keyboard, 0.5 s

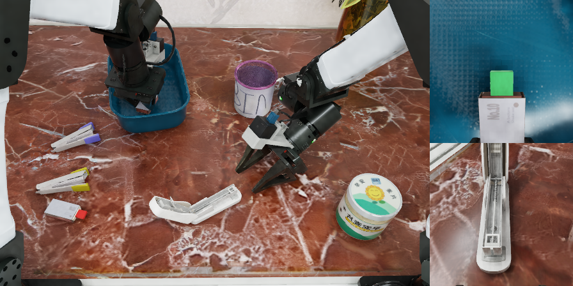R 75 544 382, -73 50 -46, -52 3 86, 50. L -138 533 562, 6 98 20, 96 0 -29, 30. Camera 571, 2 76 65, 100 -2 0

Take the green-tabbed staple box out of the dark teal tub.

R> r20 w10 k13 e8 j1 L> d3 r41 s36 e6 x3
